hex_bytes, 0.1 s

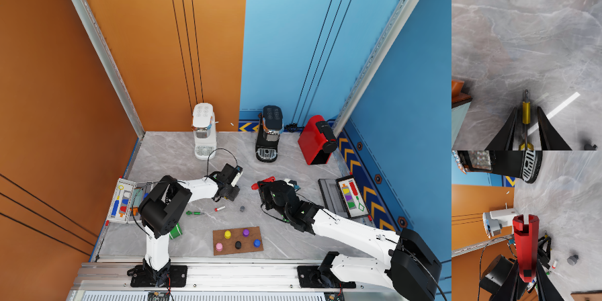R 138 714 414, -36 50 79, 20 87 -46, 24. L 28 862 476, 30 86 41, 81 -1 -59, 31. Camera 877, 0 76 64, 100 0 0

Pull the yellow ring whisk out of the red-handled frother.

800800800800800800FE98198007DD800800800A85
